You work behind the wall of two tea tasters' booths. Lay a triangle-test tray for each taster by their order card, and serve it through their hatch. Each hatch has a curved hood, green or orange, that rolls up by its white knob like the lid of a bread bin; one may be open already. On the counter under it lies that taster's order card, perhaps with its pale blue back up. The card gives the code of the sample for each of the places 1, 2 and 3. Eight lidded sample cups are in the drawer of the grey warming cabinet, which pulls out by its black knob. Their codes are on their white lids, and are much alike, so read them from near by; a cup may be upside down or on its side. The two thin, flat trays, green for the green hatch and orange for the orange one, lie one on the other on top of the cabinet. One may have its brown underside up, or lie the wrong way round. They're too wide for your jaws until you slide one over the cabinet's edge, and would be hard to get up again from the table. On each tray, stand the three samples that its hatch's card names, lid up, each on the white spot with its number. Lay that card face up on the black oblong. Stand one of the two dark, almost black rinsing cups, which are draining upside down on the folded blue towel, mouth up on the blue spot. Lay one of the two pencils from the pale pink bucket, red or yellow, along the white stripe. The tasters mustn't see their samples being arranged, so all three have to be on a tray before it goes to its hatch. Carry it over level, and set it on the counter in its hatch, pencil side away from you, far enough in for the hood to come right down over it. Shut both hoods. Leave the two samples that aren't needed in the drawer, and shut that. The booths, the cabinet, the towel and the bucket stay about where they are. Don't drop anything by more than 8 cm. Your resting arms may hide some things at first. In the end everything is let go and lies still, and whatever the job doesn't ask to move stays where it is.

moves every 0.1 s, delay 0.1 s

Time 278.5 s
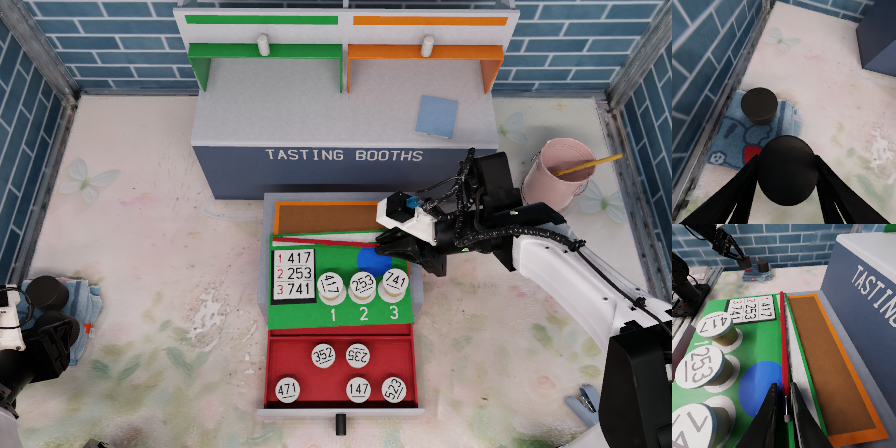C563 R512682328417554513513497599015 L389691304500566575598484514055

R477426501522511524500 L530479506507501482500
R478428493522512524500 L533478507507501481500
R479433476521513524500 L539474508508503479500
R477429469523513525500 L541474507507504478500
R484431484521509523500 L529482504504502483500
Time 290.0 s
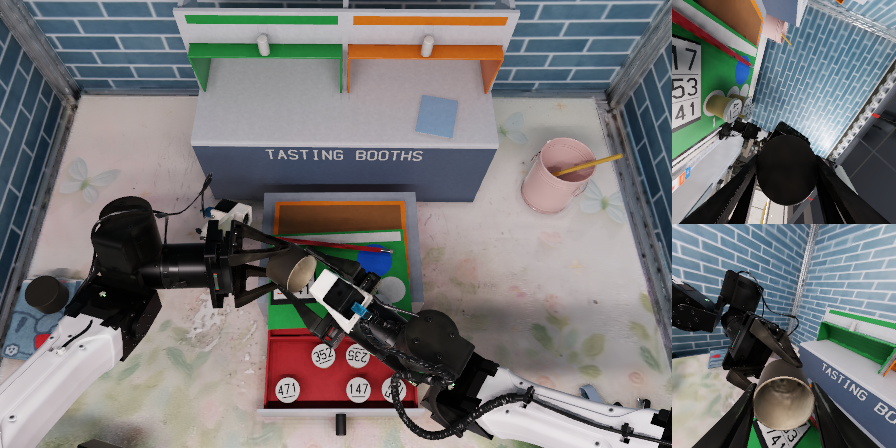C563 R484651309421496561560477576055 L483656313599510508506406535058

L500500500500500500511
R502497501
R502496502
R502497502
R502497501 L495501499
R501497500 L490502499500501500500
R503498502496502497500 L478503501
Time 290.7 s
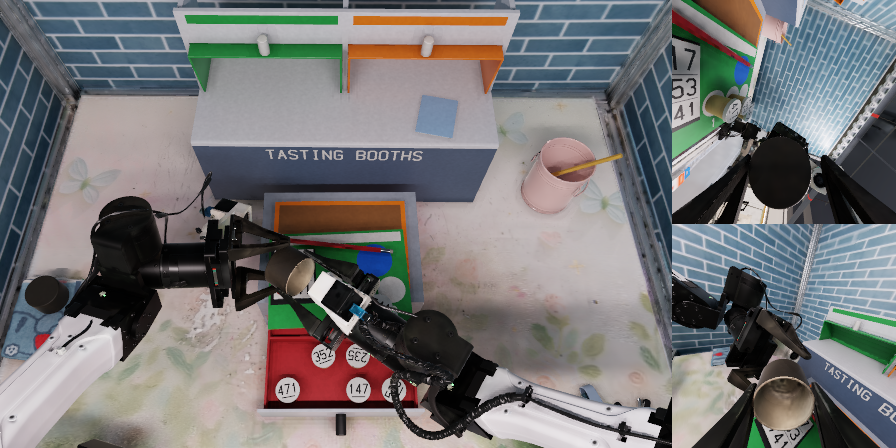C563 R483652309420497560559476577055 L483656313599510509506406535071

R505500504493503494500 L466504504
R507503506490504492500 L473502502
R507506506489505491500 L485501498499503500500
R507510507487505490500 L496504493497504499500
R507513508487506489500 L498505494497503499500
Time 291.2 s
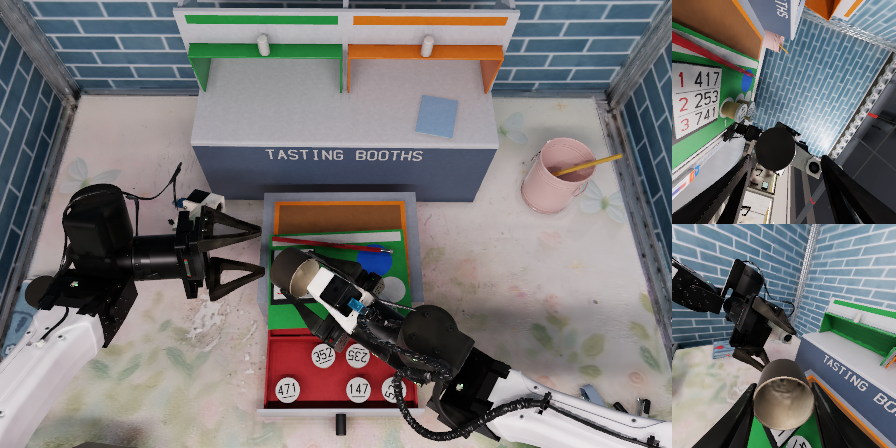C563 R485654309421507561559477578055 L474655316599510511506406533071

R512512509483507487500 L498504496497503499500
R516511510481509485500 L498504496498502500500
R521508510479510484500 L498504497498502500500
R523508509478510484500 L498503498
R525512507477510483500 L498502498
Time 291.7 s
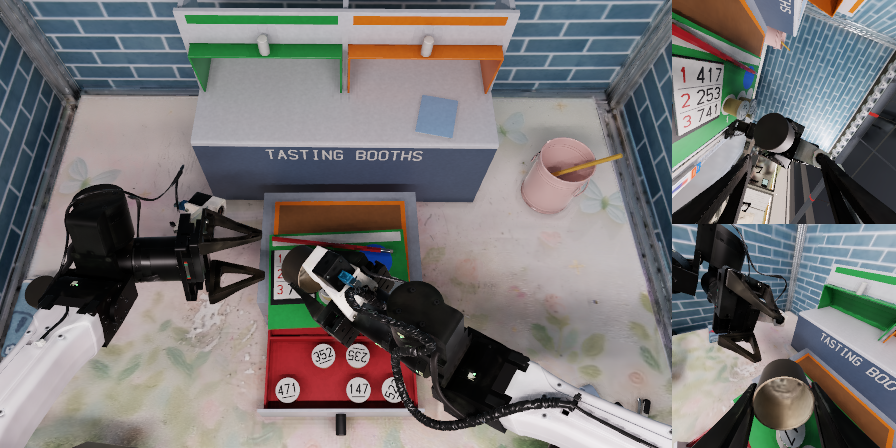C563 R488656312429530563561483577055 L474656316599510510506406533071

R526515506476510483500 L498502498
R527516505476510482500 L498502499
R527518504476511482500 L498501499
R526521504476510481500
R526524502475510481500
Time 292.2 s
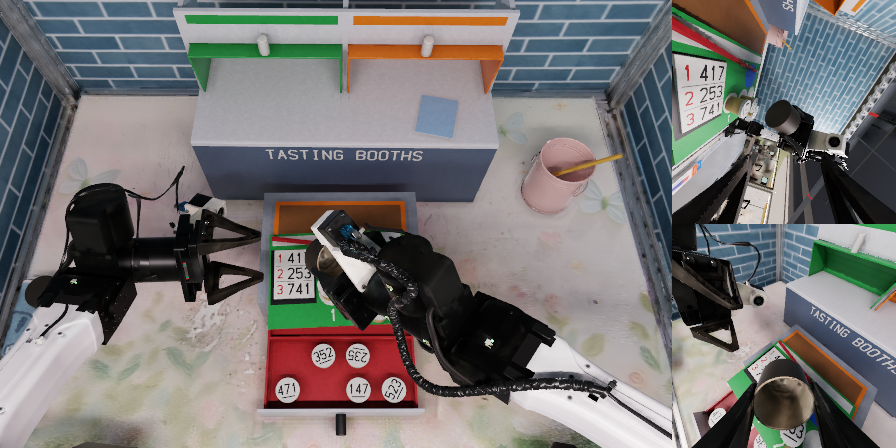C563 R496657316442555560567491573055 L473656315599510508507406534071

R527522502475510481500
R527520501475510482500
R527519499475509482500
R527519498475509482500
R526519499475509482500
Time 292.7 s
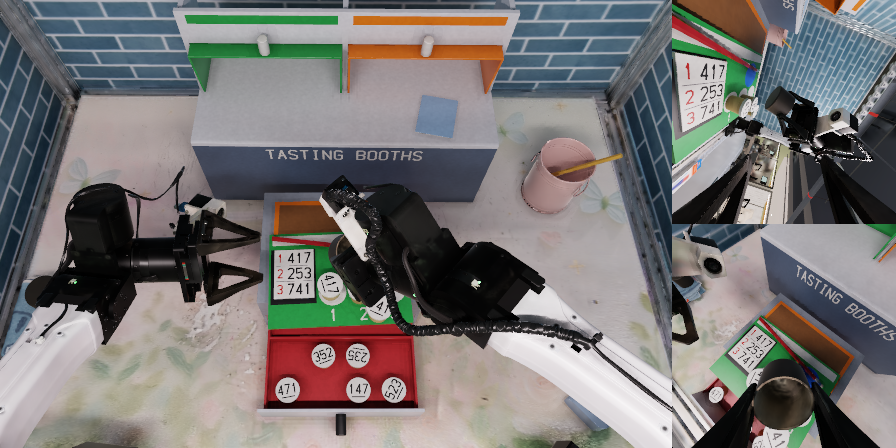C563 R503662320462579549575495566055 L473656315599510508507406535071

R525517500475509482500
R520514496481507486500
R519513495482506487500
R518512493483506488500
R516509498484506489500
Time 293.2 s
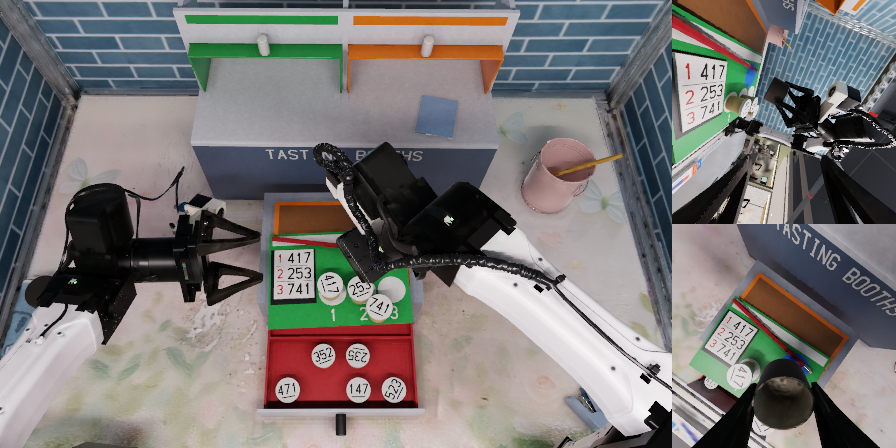C563 R508665323479592534579496561055 L473656315599510508507406535071

R515509498486506490500
R514508495487505491500
R512506495489504493500
R509505496492503495500
R507504498494503496500
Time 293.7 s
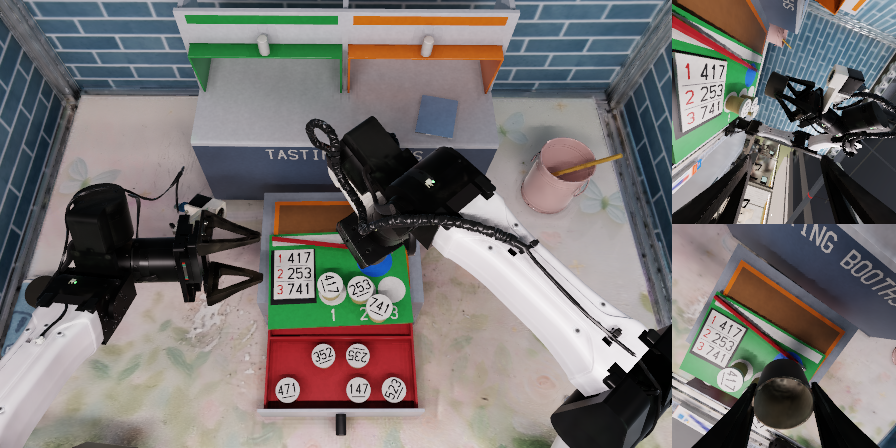C563 R510667326487596525582496557055 L473656315599510508507406535071

R506504497494502496500
R505503496495502497500
R506503495495502497500
R507504494495502497500
R507504494495501497500
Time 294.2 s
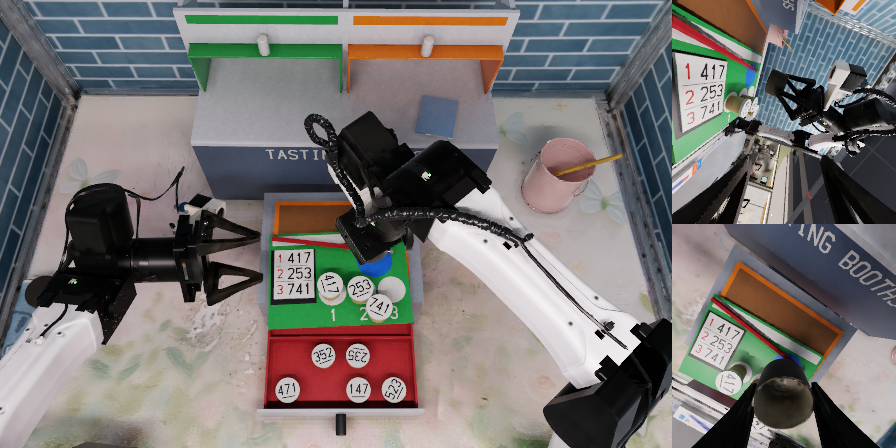C563 R510667327487596525582497556055 L473656315599510508507406535071

R507504494495501497500
R506503495496501497500
R504502496497501498500
R503501497
R501500498
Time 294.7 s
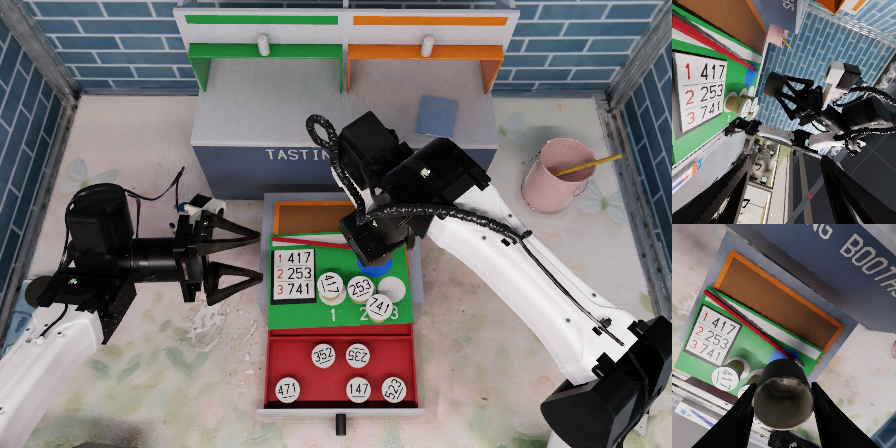C563 R511668326490597521583497556055 L473656315599510508507406535071

hold
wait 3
R497503504502500501500
R496505507504500502500
R495513509505500502500
R496519508505500502500
